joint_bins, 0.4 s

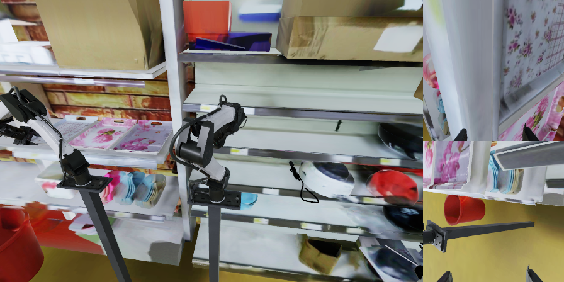R joints -20 52 48 -79 -49 -16, 162 -231 385, 33 69 -65, 14 -71 -69, 56. L joints 79 124 97 -54 42 -16, 196 725 281, 68 0 -74, 74 3 68, 42. Camera -628 -389 855, 85 14 -50, 16 -99 0

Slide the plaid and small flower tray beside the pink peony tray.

done
